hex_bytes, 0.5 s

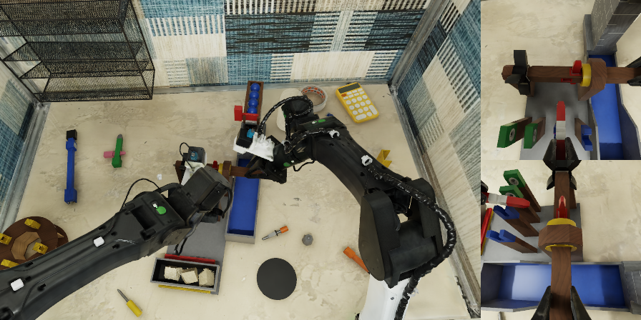R 18 713 368, -72 69 -2, 12 14 98, 18. L -96 681 293, 5 80 60, 99 1 -10, 9. Camera 827, -1 87 49, 100 1 0

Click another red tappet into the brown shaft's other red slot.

8108477FA94E80795AFFF8058038028107FC807FFF
